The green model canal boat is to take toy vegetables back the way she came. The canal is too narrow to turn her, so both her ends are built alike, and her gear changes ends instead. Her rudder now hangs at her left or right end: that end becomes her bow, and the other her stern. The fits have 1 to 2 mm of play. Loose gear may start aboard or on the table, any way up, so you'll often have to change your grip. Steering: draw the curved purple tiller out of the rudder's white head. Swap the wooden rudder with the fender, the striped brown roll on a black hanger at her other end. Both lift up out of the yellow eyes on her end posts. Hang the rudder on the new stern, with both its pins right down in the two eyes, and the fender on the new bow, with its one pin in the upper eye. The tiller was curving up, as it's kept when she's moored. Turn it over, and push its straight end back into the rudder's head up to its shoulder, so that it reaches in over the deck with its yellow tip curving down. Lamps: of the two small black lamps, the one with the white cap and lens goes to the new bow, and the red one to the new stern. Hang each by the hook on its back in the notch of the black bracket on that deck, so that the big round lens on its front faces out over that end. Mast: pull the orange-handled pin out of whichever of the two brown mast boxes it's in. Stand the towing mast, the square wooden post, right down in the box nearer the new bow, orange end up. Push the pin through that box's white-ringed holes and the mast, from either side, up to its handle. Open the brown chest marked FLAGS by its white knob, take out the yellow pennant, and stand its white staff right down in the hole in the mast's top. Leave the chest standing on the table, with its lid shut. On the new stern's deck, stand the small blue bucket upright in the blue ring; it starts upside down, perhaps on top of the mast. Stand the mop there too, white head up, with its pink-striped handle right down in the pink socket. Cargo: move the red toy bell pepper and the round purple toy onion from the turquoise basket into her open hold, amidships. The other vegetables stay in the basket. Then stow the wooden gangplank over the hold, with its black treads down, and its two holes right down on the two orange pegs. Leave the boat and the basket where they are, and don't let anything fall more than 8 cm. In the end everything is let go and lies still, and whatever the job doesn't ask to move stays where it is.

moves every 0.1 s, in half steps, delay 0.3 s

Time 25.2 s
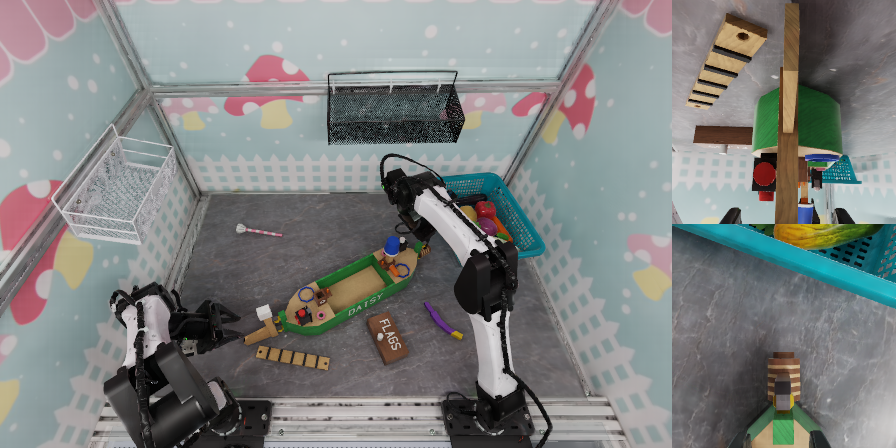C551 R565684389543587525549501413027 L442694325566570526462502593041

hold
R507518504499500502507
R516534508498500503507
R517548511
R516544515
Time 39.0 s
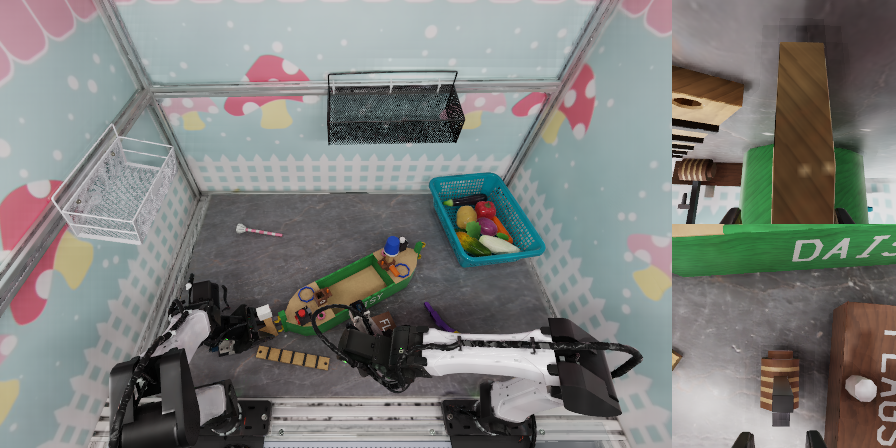C551 R519699315483588544590496543024 L456712331566571525463502593040

R499474502504500505500 L503498502
R496476502504500505500 L502496501
R495476504503500507500
R495474504503500507500
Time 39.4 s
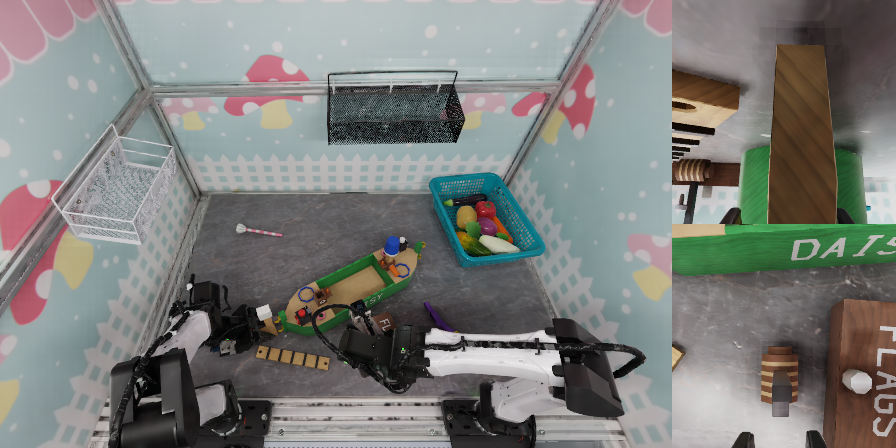C551 R519698315483588544590496543024 L457713331566571526462502593040

R495478504503500507500
R498486503
R499496502
hold
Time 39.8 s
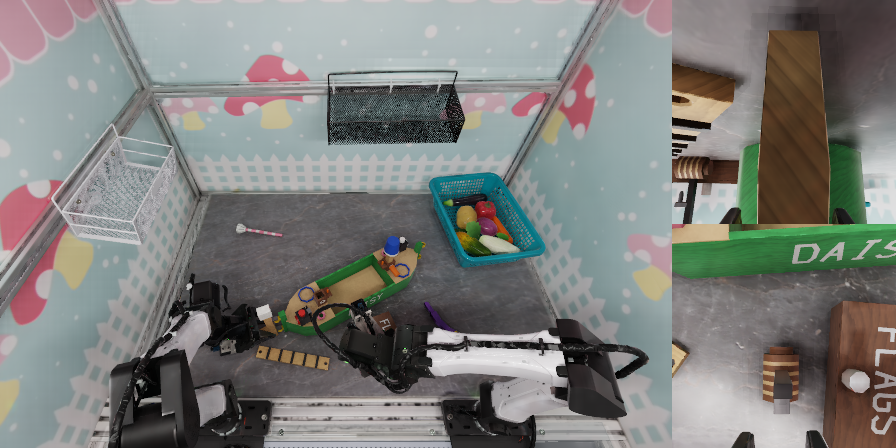C551 R518696315481588544590498543024 L457712332566570526462501593040

L500500500500500500460
L500500500500500500460
L500500500500500500484
L500500500500500500486
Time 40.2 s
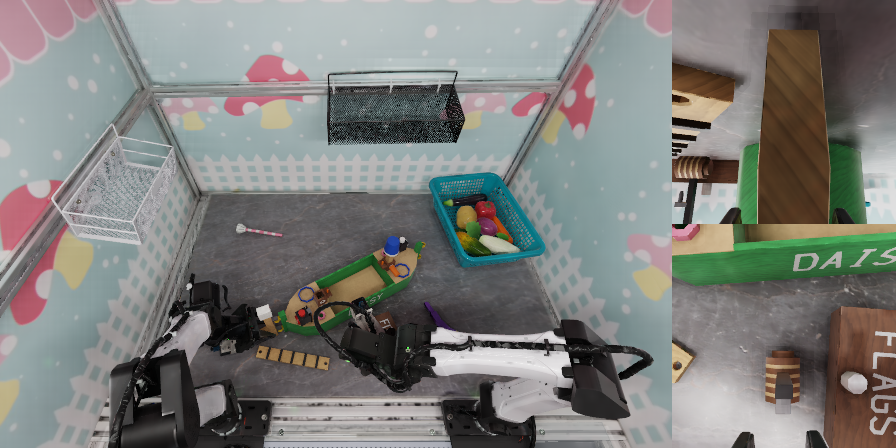C551 R518695315481587545590498543024 L457712332566570526462501593029

L500500500500500500486
L500500500500500500486
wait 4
R499492504503494495524 L500490500
R498484511505486492524 L500478500
R496470517508474484512 L499466502
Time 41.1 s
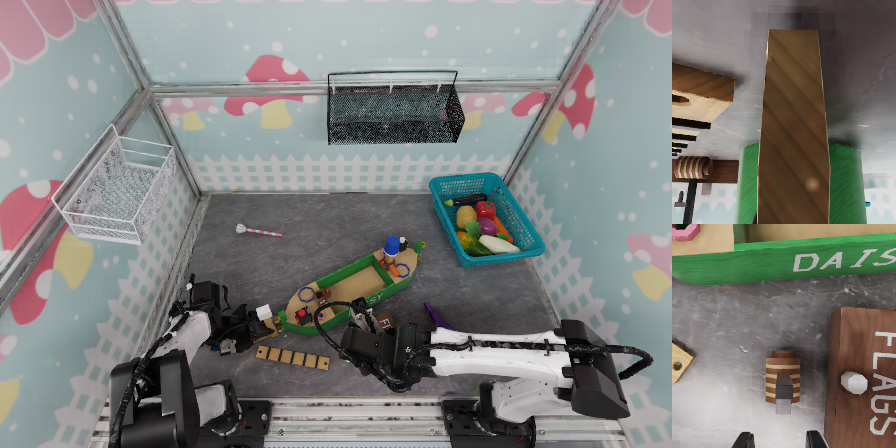C551 R518695315481587545590498543024 L457712332566570526462501593016

R499464523511466479500 L499456504
R500458526513458473500 L492456502
R503460528515454469500 L486462496
R502460525516450465500 L482462505501506503490
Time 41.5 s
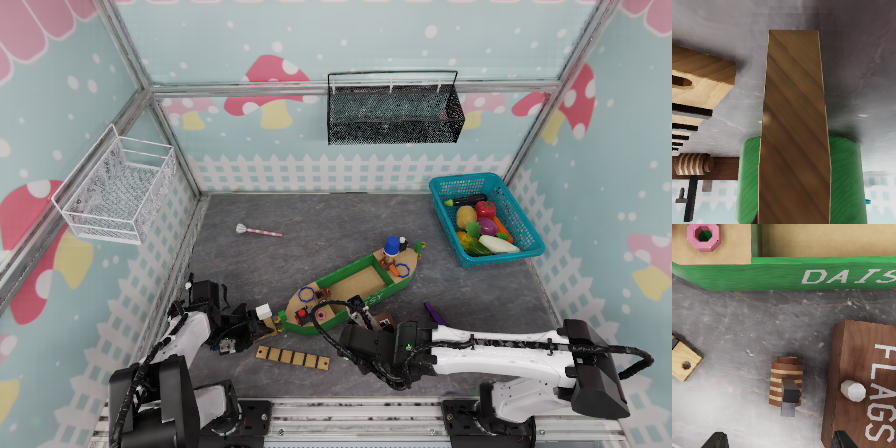C551 R516691316479586546587495549048 L457710332566570527462500593016

R502462525517450463500 L479460517504512505490
R502462525515448462500 L486460536509518508490
R504460527515448462500 L488468547510522511490
R505464525514450464500 L498472561512526515490
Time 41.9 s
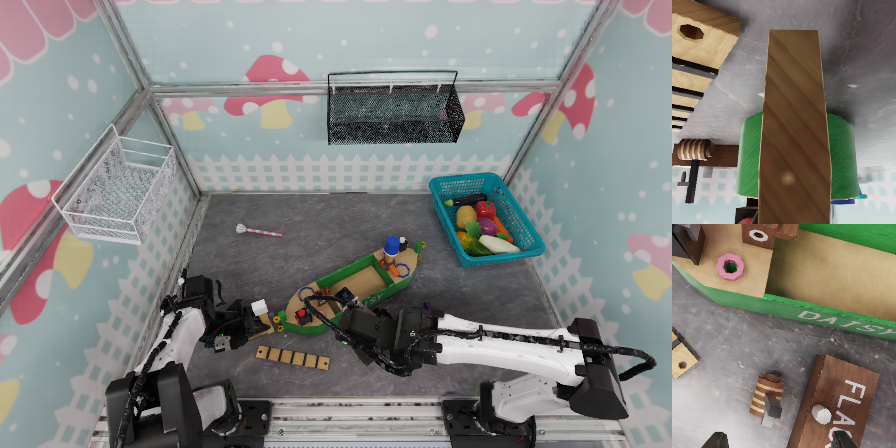C551 R514682320477585548573482566048 L455704332566570526463500593016

R503468521513454465500 L504474572513528516490
R505480515510462470500 L504478567512526518490
R504480517510462470500 L509480568516528520490
R504476519511460472500 L516480570517532521490
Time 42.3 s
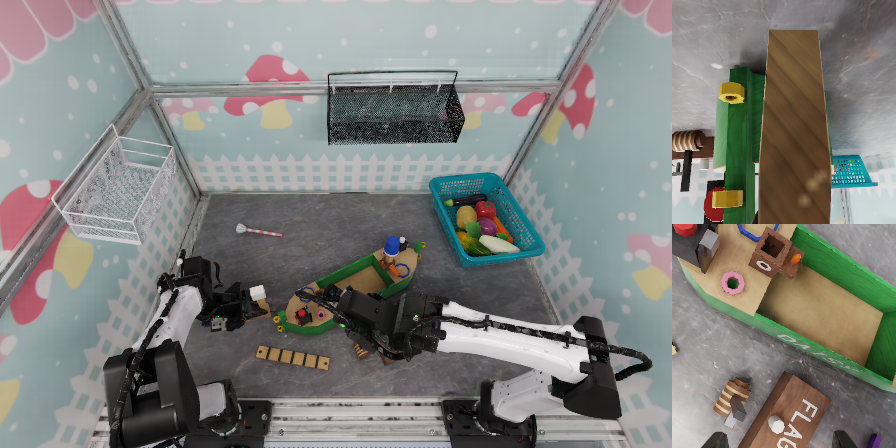C551 R513673324477584550553467579048 L455698341566571524473493596016

R501478517509466475500 L516484560516528520490
R500474519509462475500 L520482554520530520490
R496470521511458472500 L525480545522534524490
R496464524512454470500 L538474548527540525490
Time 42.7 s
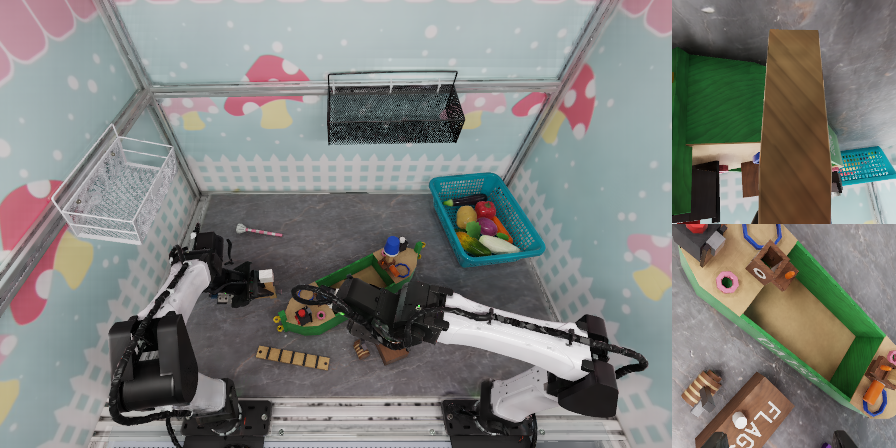C551 R512666328477583551531456584048 L459694353565574519491483598016

R494460524514450468500 L544472550529542526490
R495462523513448465500 L544474546529542526490
R496464521511448464500 L547474542529542526490
R495466518511448464500 L550474540530544524490
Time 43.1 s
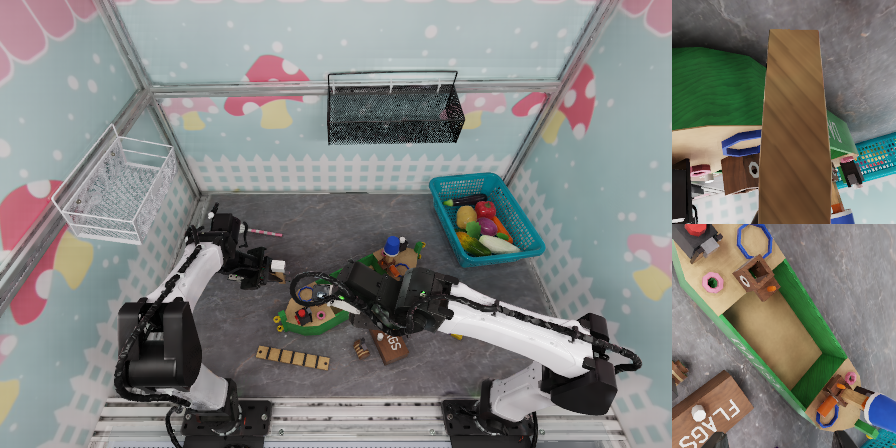C551 R511659331476581553512448585048 L465690359563576516508473596016

R495468518510448466500 L553474539532544523490
R495472516507448467500 L557474537532544523490
R496476514506452468500 L559474534532544523490
R495482511505454470500 L563472531534542522490
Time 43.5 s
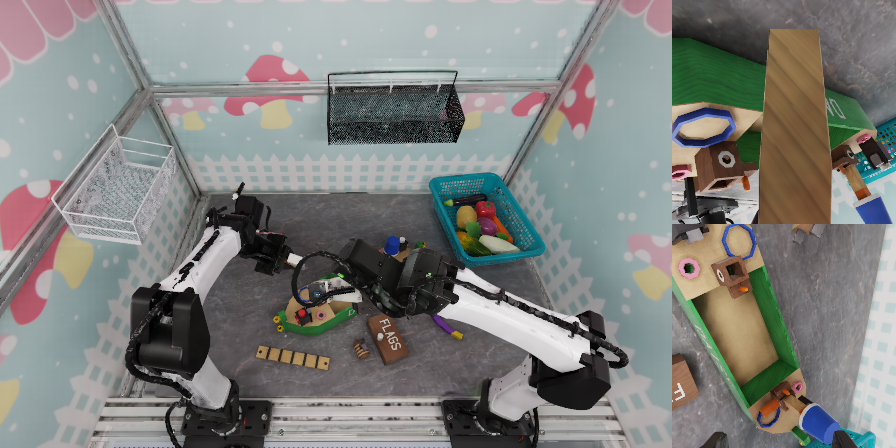C551 R509649336475579556482440578048 L477684365559579512535461585016

R495488508504458472500 L562472529535542520490
R495492508504462476500 L560474525535540520490
R493494507501466479500 L559476524533538519490
R491506511499472483500 L553478520531534518490
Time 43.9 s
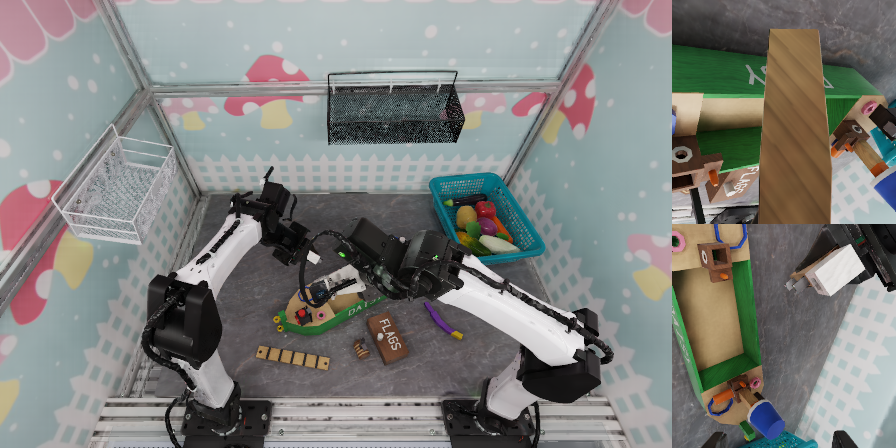C551 R508642339473578556459438567048 L490678368557582510556453568016

R490514512499478487500 L547482519529528514490
R489522510498484489500 L527488517523520513490
R487526508495488492500 L521490519521516511490
R485528509495492497500 L519488522521514511490
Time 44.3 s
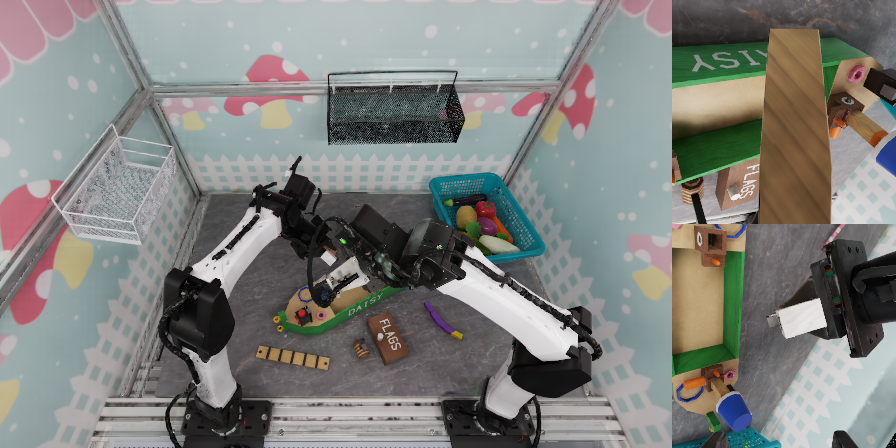C551 R508639341473578556447439559048 L499675368555583510568449552016

R485530509494494498500 L522488521521514509490
R486526507494496501500 L523488520519512508490
R485524505494496501500 L519490519519510508490
R486522503494496501500 L517490521517510506490
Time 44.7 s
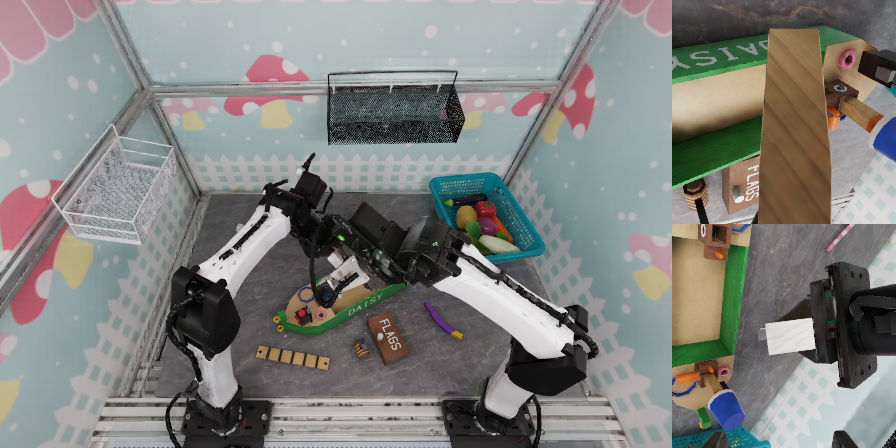C551 R508640342473579555442441557048 L504673368553584510574448542016

R488520504494498501500 L513490520517508506490
R488520504494498501500 L512490522517508506490
R489520502494498501500 L513490520517508506490
R489518502494498501500 L512492522516506505490
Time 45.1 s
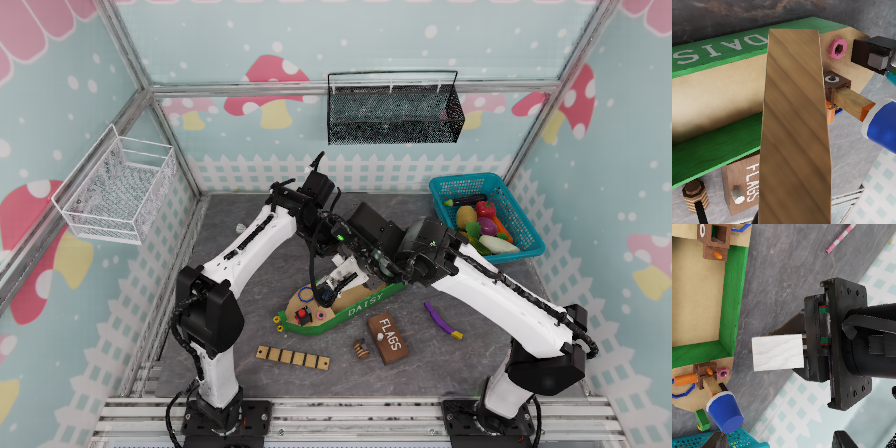C551 R507641342473579555442441556048 L507672367553584510577447536016

R492512502 L507494522514504504490
R494506501 L502496523512502503490
L502494523512500503490
L502494523512500503490
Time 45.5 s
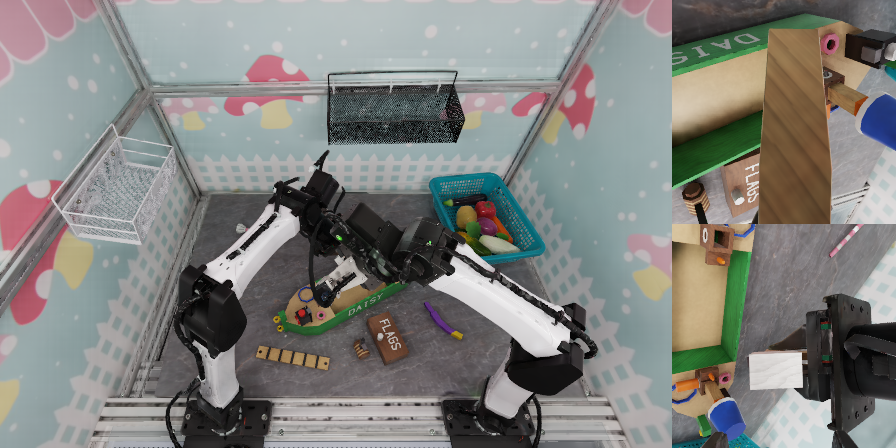C551 R506643343473580553442442557048 L509672367553584510579447532016

L502494523512500503490
L503494521512500503490
L504496517509500501490
L504496512507500500490
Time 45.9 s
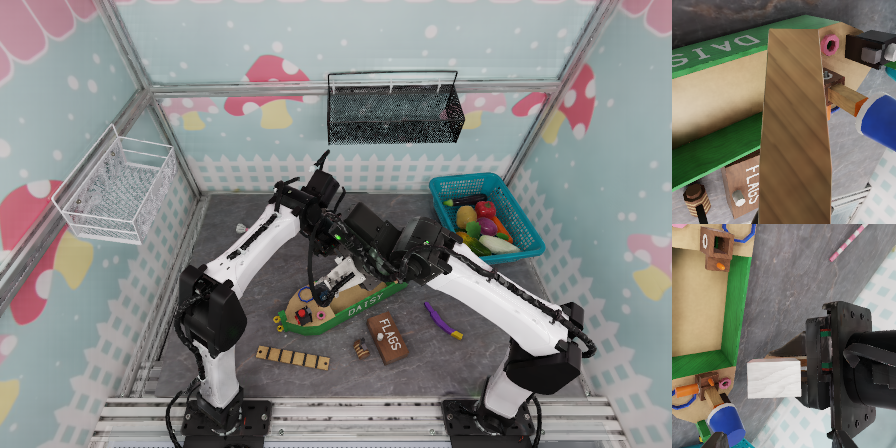C551 R506644343472580553442442557048 L509672367552585511579447532016

L505496508
L504496505
L503496502
hold
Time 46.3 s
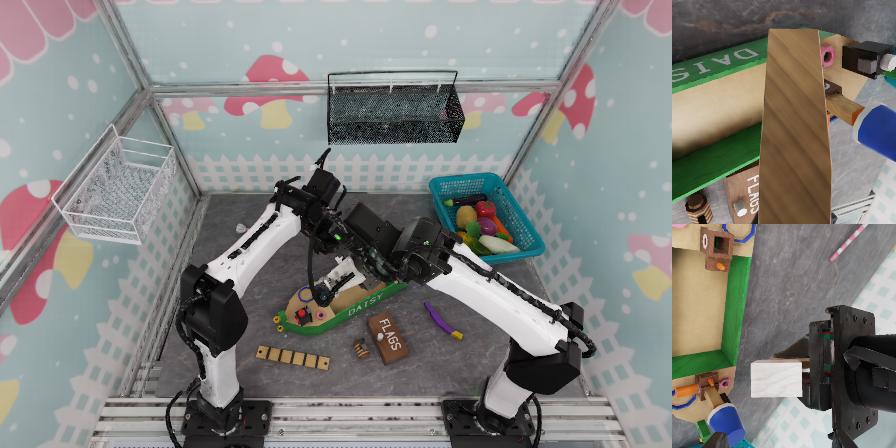C551 R506644343472580553442442557048 L509672369551585514580447530016

hold
hold
hold
R495516511
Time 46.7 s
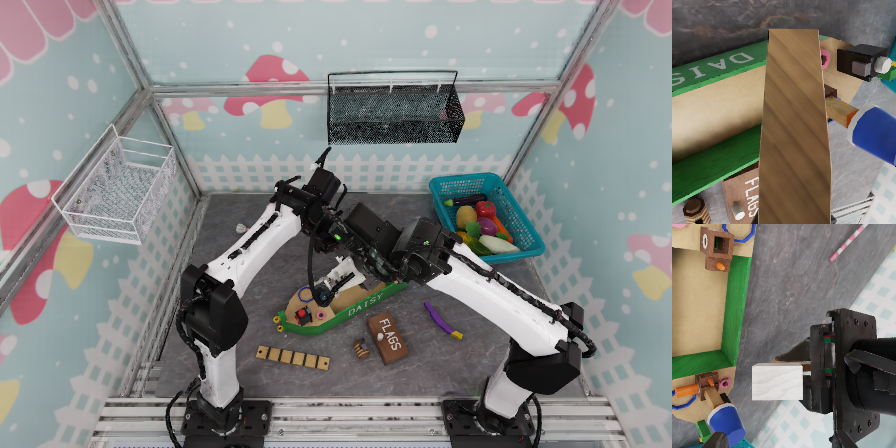C551 R506644343472580553442442557048 L509671370551585515580447529016

R490532520
R489532521501500498500
R483524522
R480516520504498505500
R482518520
R485512516
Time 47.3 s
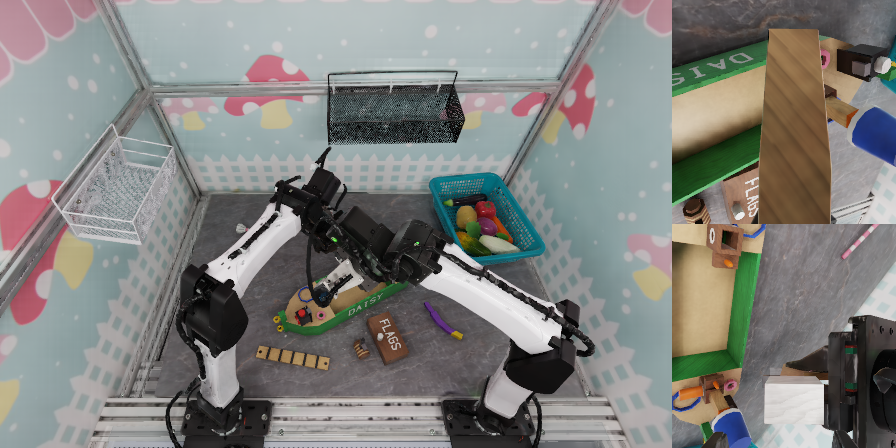C551 R506649345475582552441445558048 L509671370551585515580447529016

R486506515
R485508512
R485514512
R487516513
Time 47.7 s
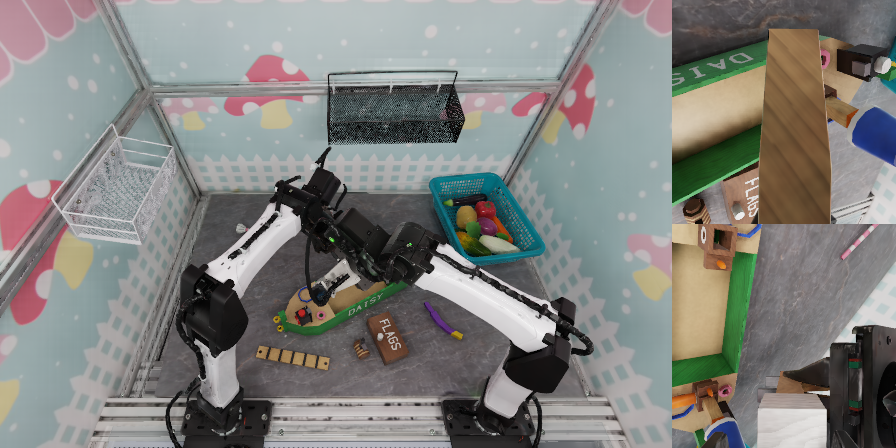C551 R504652347474581553441443557048 L509671370551585515580447529016

R487512513
R489508510
R490504505
R491502503
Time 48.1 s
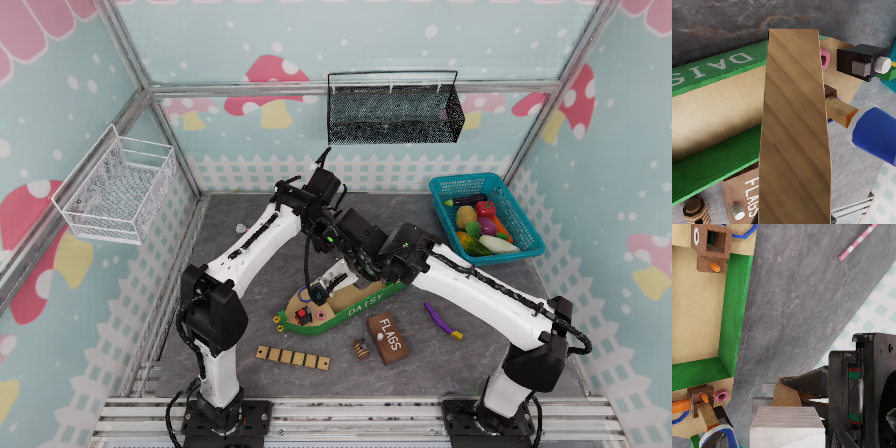C551 R504654349474581553441443557048 L509671370551585515580447529016

R493500503
R493502503
R493502503
R496500502
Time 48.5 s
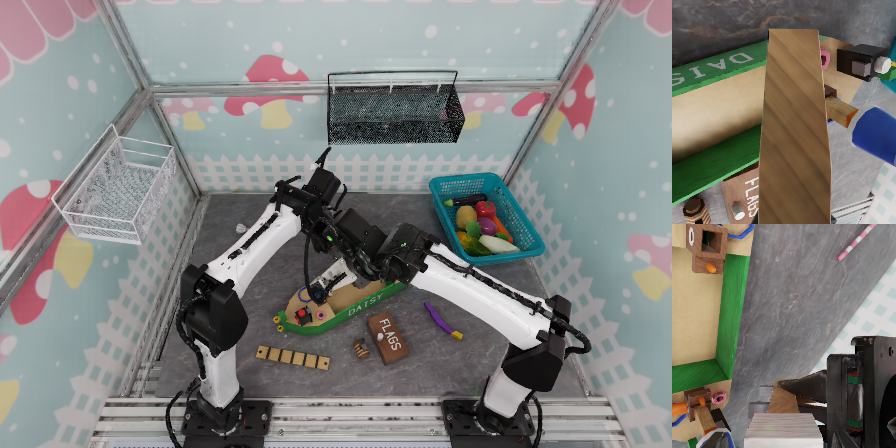C551 R503654349473580553441443557048 L509671370551585515580447529016

hold
hold
R500498500500500500460
R500496500500500500460
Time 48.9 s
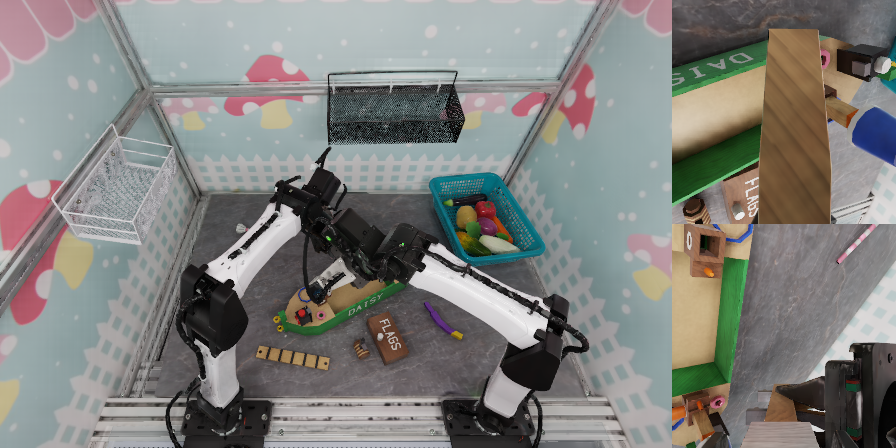C551 R502655349473580553441443557048 L509671370551585515580447529016

R500496500500500500472
R500496500500500500471
R500496500500500500471
hold
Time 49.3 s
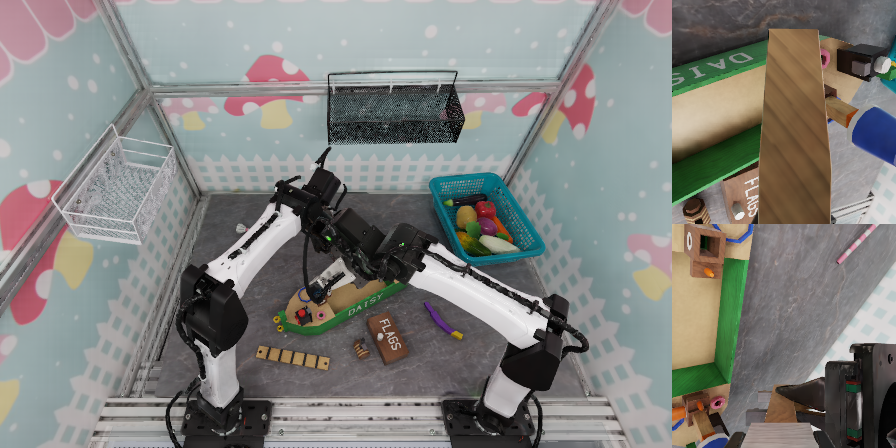C551 R502655350473581553441443557030 L509671370551585515580447529016

hold
hold
hold
hold
L498502499499500502516
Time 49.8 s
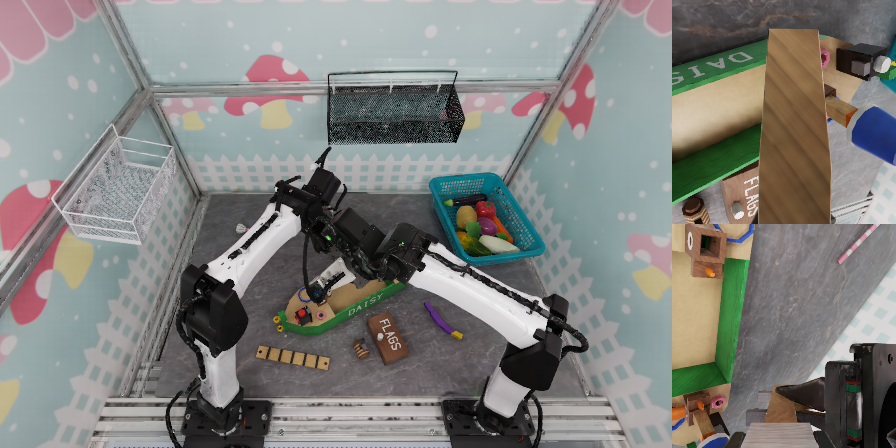C551 R502655349473581553441443557030 L510671370551584515579447529016

L498502499499500502516
L498502499499500502514
L498504499
L497504498
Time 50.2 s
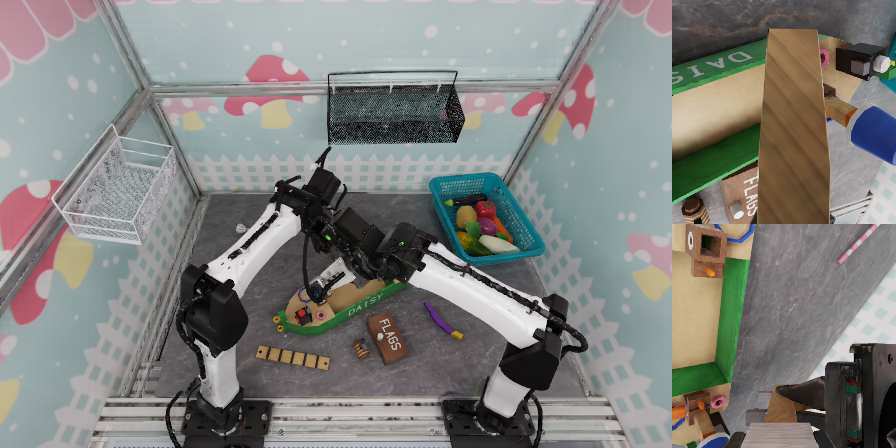C551 R502655349473581552441443557030 L510671370552584515579446529023

L497504498
L497504498
hold
hold
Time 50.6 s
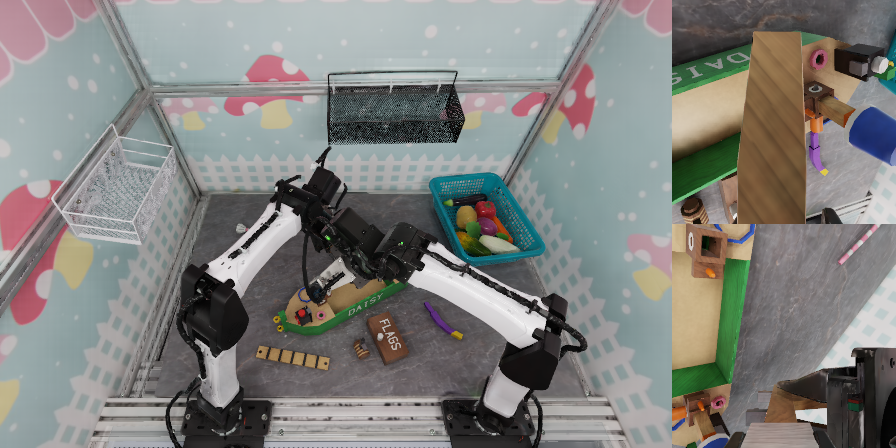C551 R502655349473581552441443557030 L510671370552584515579446529030

hold
L488484500
L478466497501500498500
L464448493504502498500
L453440488506508499500
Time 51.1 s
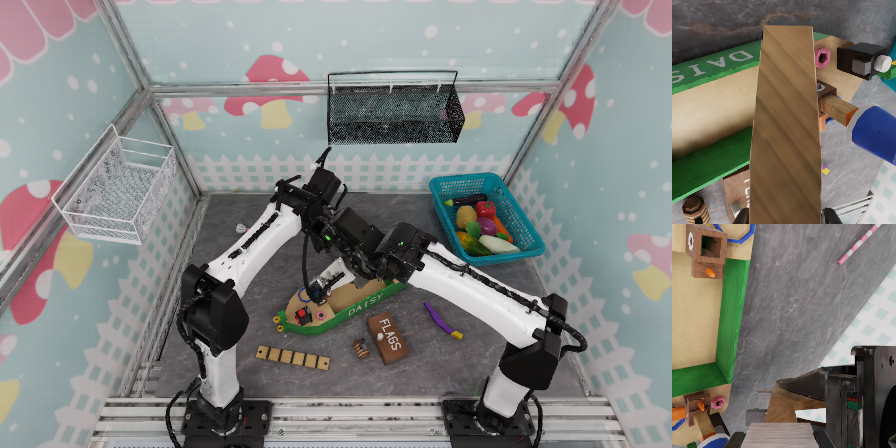C551 R502655349473581552441443557030 L509671370551585514580447530030

L448450485514520500500
L449458479523534501500
L454472475529544502500
L455480473532548502500
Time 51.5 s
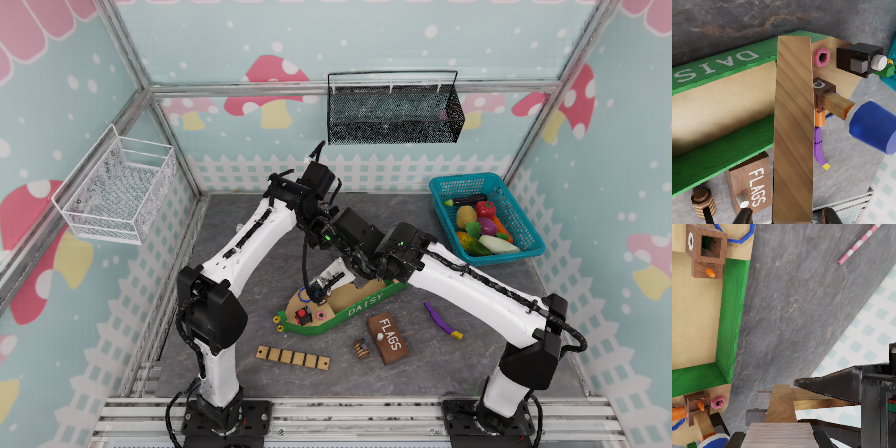C551 R502655349473581552441443557030 L505666370551585514580447528030

L458486477535550501500
L459488478538552501500
R505502515498508503490 L464486482540552500500
R511506531497514505490 L467484485543554500500
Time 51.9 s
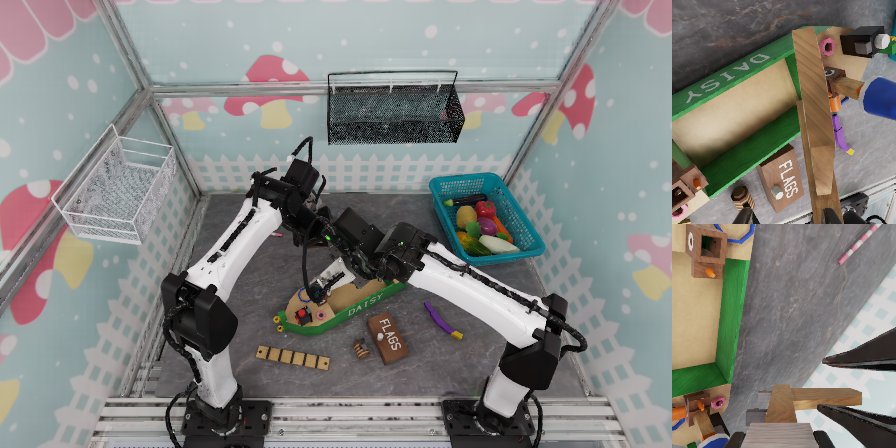C551 R502655349473581552441443557030 L497665367552585513585448505030

R518510557492524509490 L470482488544554498500
R521520574487532513490 L470484488544552498500
R511526557488526511490 L480484490535540497500
R513534554486526510490 L483484489534538496500
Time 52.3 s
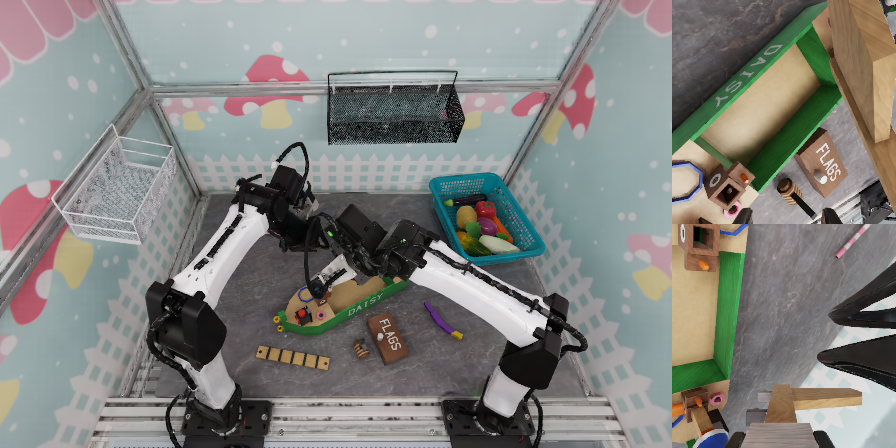C551 R504654352474580554443442559030 L492666364552584512585450481030

R515534558484530513490 L485484490535536497500
R512530558486528515490 L482486491534534496500
R523534567486532515490 L482486491534534496500
R528536566485534516490 L482486491535536497500
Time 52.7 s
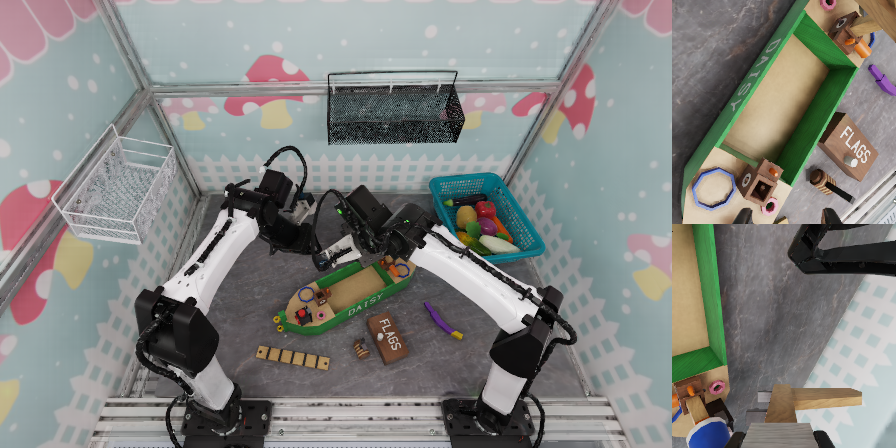C551 R509655363478581555456442568030 L488667362554583513579455459030

R522532562485530516490 L483488489534534496500
R528532563486532517490 L484488487535534497500
R531534563486532517490 L484488487535536497500
R531536558486530517490 L486486489535534497500
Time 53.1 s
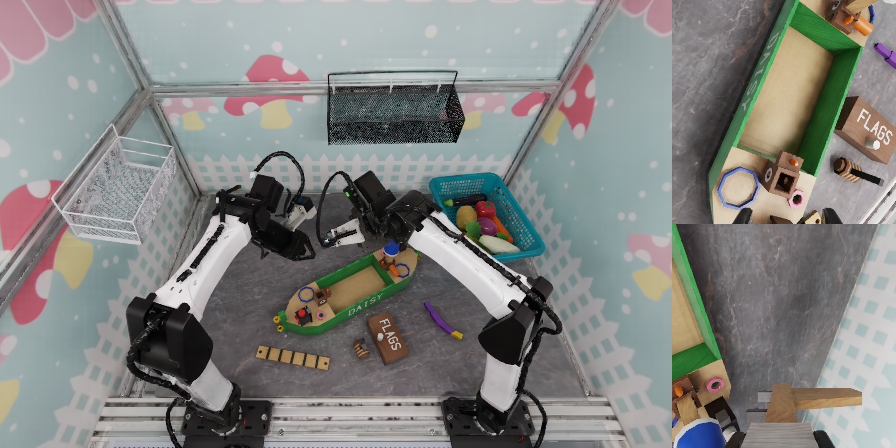C551 R514657374481582554472443577030 L484668360555582513572461443030

R535536563486532517490 L484488487535534497500
R538538563485534519490 L485492486535536497500
R536536559488532518490 L485492486535534497500
R541540555487532520490 L487492487535536497500
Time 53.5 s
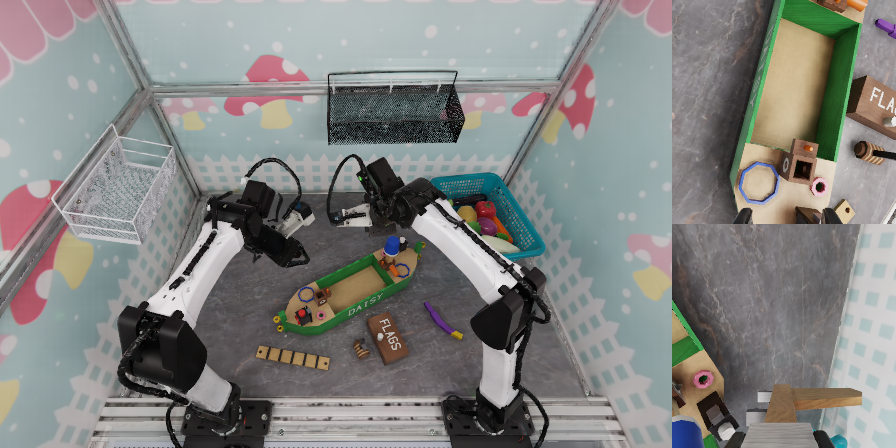C551 R523660386485583554491445583030 L481669357557581515562470427030

R542540556486534522490 L485492486538536496500
R536534552487530523490 L489492488535532497500
R537534553487532527490 L488494482540536497500
R538536548486534532490 L486496481542540498500
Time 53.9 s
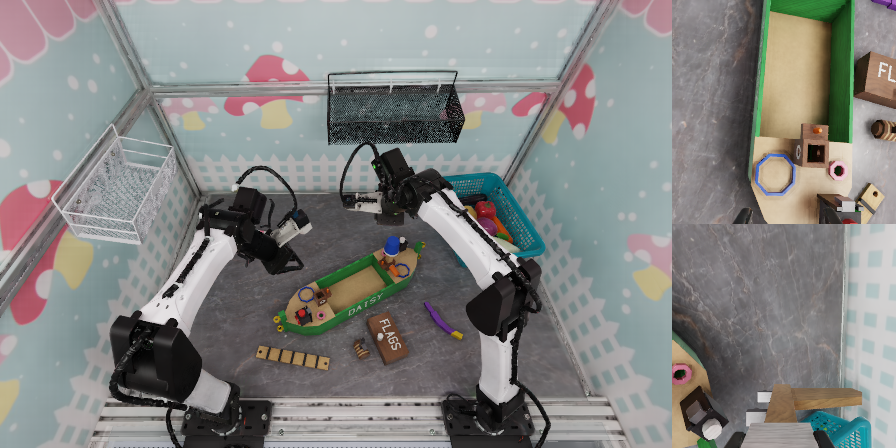C551 R532663396488584553510448585030 L477671355558580516550481415030

R527530544485534541490 L483500479546544499500
R517524540487532546490 L483500479548546500500
R497514527486528551490 L486502477549548501500
R481506519488524554490 L488502478549548501500
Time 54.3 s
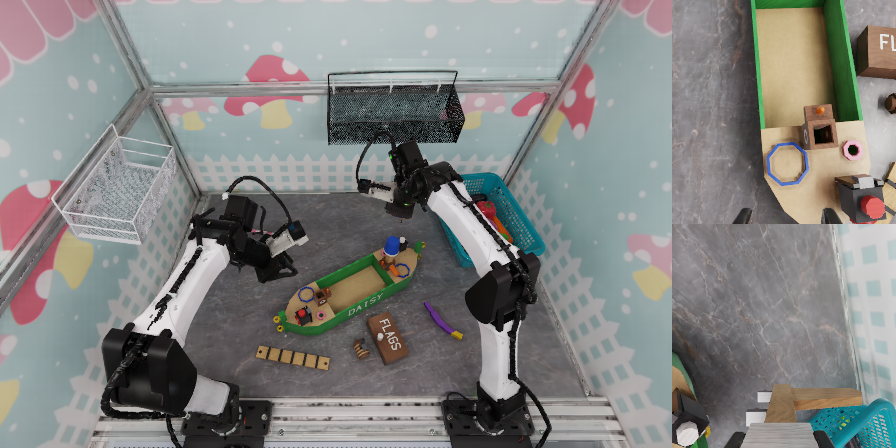C551 R541666404487585552531454583030 L474673352559579518535494407030

R470502509486520558490 L491504477549548501500
R466500504485518560490 L493506478549548501500
R468496498482518560490 L500506481549548506500
R470486495482516560490 L508506484548548507500
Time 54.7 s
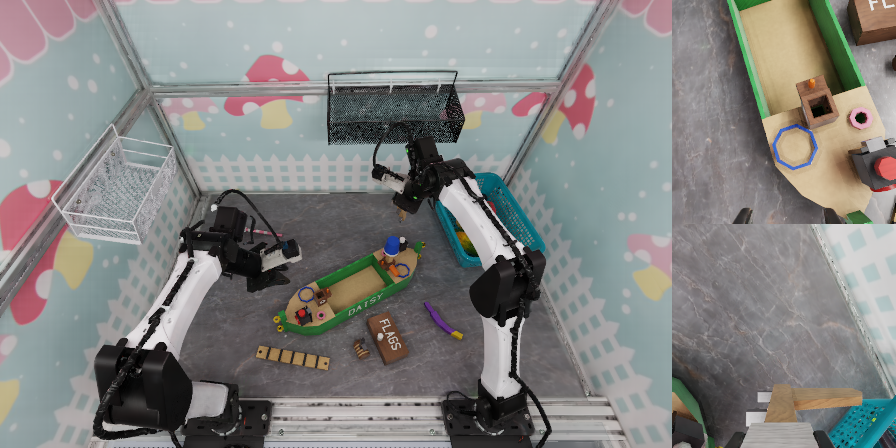C551 R543665407478583551549464579030 L470676348560577519517511402030

R470472490484516561490 L521504490546548511500
R473464487485514560490 L528506497543546511500
R479458484485514557490 L542506501540546516500
R484456485486512555490 L543508507539544521500
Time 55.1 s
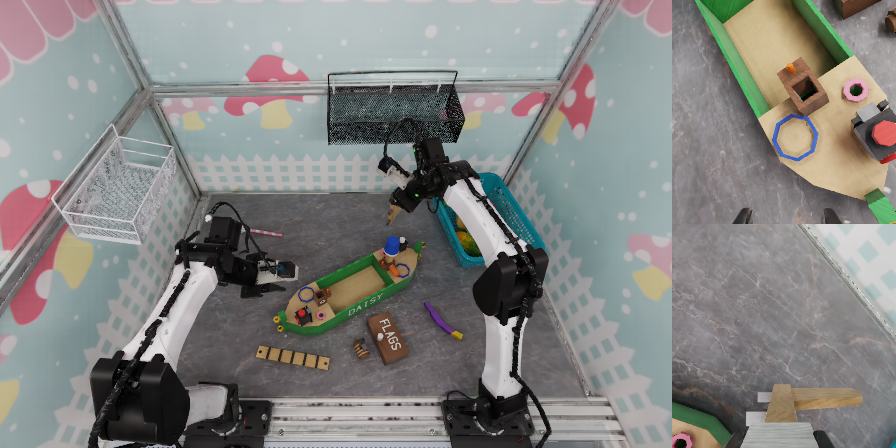C551 R541667409463579548563484576030 L469679345561576521495530405030

R510472480485516545490 L553508511538542522500
R534488477482520536490 L556508517537540524500
R555506474484520518490 L559506519534536522500
R563516477487518506490 L558498521533532519500
